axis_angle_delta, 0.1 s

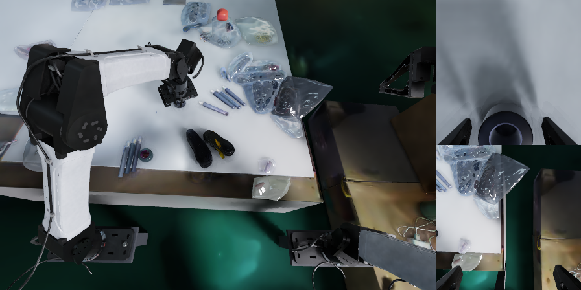R 270 -352 315, 47 1 -88, 0 -100 -1, 95. L 480 141 23, 37 19 -91, 44 -90 -1, 72. Camera 33 -5 548, 44 -1 -90, 2 -100 2

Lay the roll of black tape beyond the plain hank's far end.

left position: -0.3 0.2 -0.4; rotation: 0.54 0.84 0.03 0.7; gripper: 7.3
